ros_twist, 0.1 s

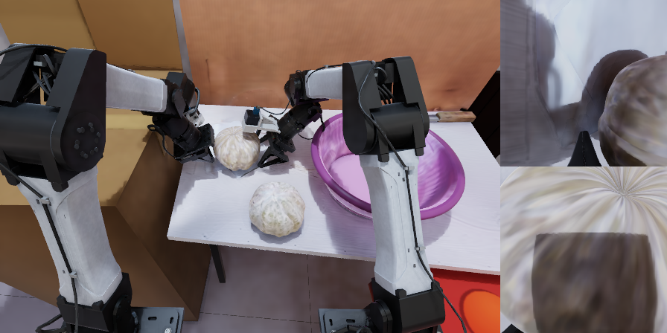R 421 -18 23, -13 66 -74, 98 17 -2, 83. L 392 110 30, 18 -38 -91, 10 -91 40, 0. Camera -81 0 558, 64 1 -76, 1 -100 0

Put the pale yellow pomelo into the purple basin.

right_twist: {linear: {x: -0.009, y: 0.024, z: 0.008}, angular: {x: 0.08, y: 0.04, z: 0.04}}
right_gripper: {position: 0.084}
left_twist: {linear: {x: -0.001, y: -0.029, z: 0.014}, angular: {x: -0.08, y: -0.02, z: -0.05}}
left_gripper: {position: 0.000}
